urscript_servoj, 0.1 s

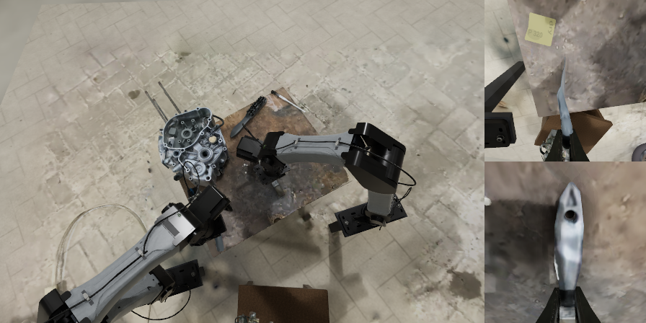R joints 50 112 73 -52 0 39, 220 -80 16, -2 -2 -100, 19 -98 1, 16. L joints -60 74 53 -64 3 -66, 101 145 102, 0 -10 -100, 9 -99 10, 8. Camera 1 31 865, 34 -4 -94, -30 -95 -7
servoj([0.8688, 1.9553, 1.2754, -0.9140, 0.0002, 0.6773]) # right
rq_move(211) # right
servoj([-1.0558, 1.2983, 0.9293, -1.1157, 0.0486, -1.1532]) # left
rq_move(232) # left

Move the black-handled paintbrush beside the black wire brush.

rq_move(238) # right
servoj([-1.0493, 1.2706, 0.7669, -1.0127, 0.0307, -1.1709]) # left
rq_move(255) # left
